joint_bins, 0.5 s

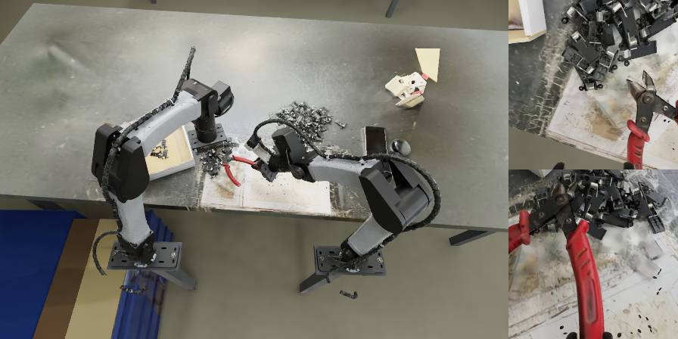R joints 39 93 46 1 -17 -15, 287 -17 83, 34 64 -69, 87 -48 -3, 16. L joints -32 107 95 -79 0 -53, 292 127 144, -2 1 -100, 36 -93 -2, 35. Camera -173 -4 872, 49 -1 -87, 2 -100 2

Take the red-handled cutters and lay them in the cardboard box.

133 139 140 128 131 131 0 121 130 131 126 128 115 96
